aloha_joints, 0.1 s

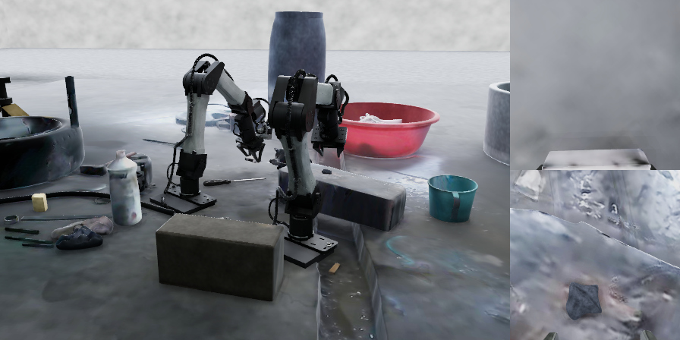R joints 17 64 54 -46 -3 -7, 275 -138 178, 51 21 -83, 42 -91 3, 48. L joints 9 101 64 -35 2 14, 375 282 58, 32 1 -95, -9 -99 -5, 52. Camera -885 -864 558, 71 64 -31, 67 -74 0
[0.156, 1.758, 1.120, -0.608, 0.038, 0.249, 0.55, 0.299, 1.116, 0.939, -0.808, -0.052, -0.129, 0.51]

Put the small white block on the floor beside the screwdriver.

[0.191, 1.777, 1.081, -0.555, 0.074, 0.288, 0.40, 0.325, 1.126, 0.916, -0.795, -0.040, -0.107, 0.51]
